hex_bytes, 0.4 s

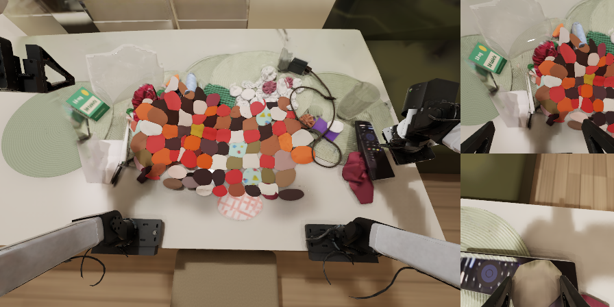R 489 463 174, 60 80 6, 11 0 -99, 51. L -344 239 231, 1 87 50, 100 1 -5, 95. Camera 557, -1 94 34, 100 1 0

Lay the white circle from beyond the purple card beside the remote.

A45883B75709783A98839800800800800800800000
